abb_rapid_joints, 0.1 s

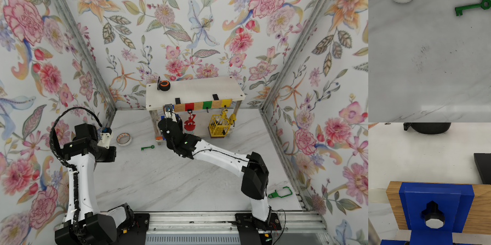R joints 58 114 103 -6 48 14, 399 105 311, 96 16 -21, 16 -99 -1, 28. L joints 22 68 73 -74 9 20, 236 372 223, 40 -1 -92, -1 -100 1, 24. Camera -110 31 878, 64 1 -77, 0 -100 -1
T_ROB_R: MoveAbsJ [58.3,114.1,102.8,-6.4,48.0,13.6], vmax, fine, tool0;
T_ROB_R: g_MoveTo 28.3;
T_ROB_L: MoveAbsJ [21.6,67.6,72.8,-73.9,9.3,20.4], vmax, fine, tool0;
T_ROB_L: g_MoveTo 23.6;

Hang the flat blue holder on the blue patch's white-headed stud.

T_ROB_R: MoveAbsJ [58.3,113.9,101.3,-6.1,47.8,14.3], vmax, fine, tool0;
T_ROB_R: g_MoveTo 0.0;
T_ROB_L: g_MoveTo 23.9;
